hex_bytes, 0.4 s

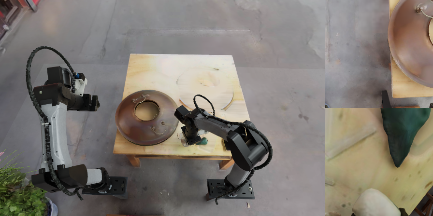R 127 890 345, 2 100 -4, 37 -4 -93, 35. L -333 631 409, 3 90 43, 100 -1 -4, 93. Camera 935, -2 85 53, 100 2 0

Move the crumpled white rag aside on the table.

8057F78ED81380B80CAC6800800800800800800000
